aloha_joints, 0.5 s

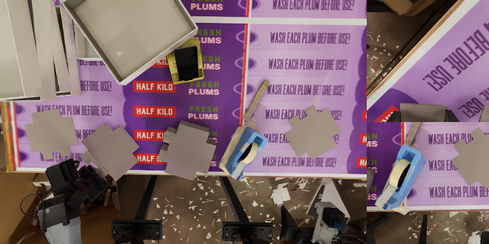R joints -12 77 98 -84 -6 -11, 273 -269 306, 48 1 -88, 1 -100 -1, 92. L joints 21 99 78 -72 -2 -112, 278 341 105, -6 2 -100, 73 68 -3, 39. Camera 576 43 846, -14 0 -99, 2 -100 -1
[0.362, 1.723, 1.364, -1.257, -0.034, -1.962, 0.43, -0.204, 1.337, 1.717, -1.468, -0.105, -0.184, 1.00]

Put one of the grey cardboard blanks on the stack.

[0.352, 1.720, 1.381, -1.266, -0.033, -1.958, 0.32, -0.204, 1.337, 1.717, -1.468, -0.105, -0.184, 1.00]
